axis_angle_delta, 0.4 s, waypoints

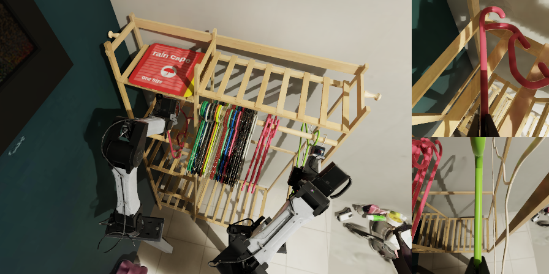R 210 -356 192, 70 -16 -69, -25 -97 -2, 4. L 498 205 44, 65 27 -71, 35 -94 -3, 8. Camera -121 -35 921, 51 3 -86, 8 -100 1

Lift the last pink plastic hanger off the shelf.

right position: 0.0 -0.5 -1.1; rotation: -0.71 0.33 -0.63 1.5; gripper: 0.0
left position: 0.1 0.1 1.7; rotation: -0.23 -0.97 0.03 1.4; gripper: 0.0
